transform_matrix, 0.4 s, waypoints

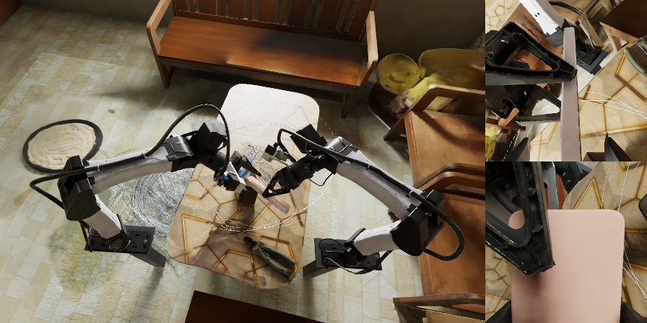R 124 -93 508, -42 75 -51, 50 -27 -82, 79. L 146 -39 523, -29 -85 -44, -64 51 -58, 56. Camera -180 -16 1241, 48 1 -88, 6 -100 2
right matrix: 0.754 0.502 -0.423 0.124 0.602 -0.273 0.750 -0.093 0.261 -0.821 -0.508 0.508; gripper: 0.079
left matrix: -0.715 -0.636 -0.289 0.146 -0.110 0.511 -0.853 -0.039 0.690 -0.578 -0.435 0.523; gripper: 0.056

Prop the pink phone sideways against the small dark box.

right matrix: 0.754 0.501 -0.424 0.124 0.603 -0.272 0.750 -0.093 0.261 -0.821 -0.507 0.508; gripper: 0.038
left matrix: -0.708 -0.650 -0.276 0.147 -0.133 0.507 -0.852 -0.037 0.694 -0.566 -0.445 0.516; gripper: 0.055
